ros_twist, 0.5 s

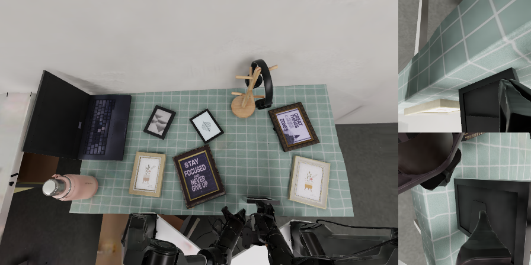R 81 -135 150, 55 16 -82, 83 -4 55, 49. L 57 -91 44, 52 -42 -74, 75 65 15, 0. Camera 153 8 893, 27 10 -96, 4 -100 -9

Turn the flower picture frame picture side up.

right_twist: {linear: {x: 0.013, y: -0.015, z: 0.042}, angular: {x: -0.05, y: -0.11, z: 0.00}}
right_gripper: {position: 0.048}
left_twist: {linear: {x: -0.027, y: 0.045, z: 0.007}, angular: {x: 0.08, y: 0.00, z: -0.17}}
left_gripper: {position: 0.000}
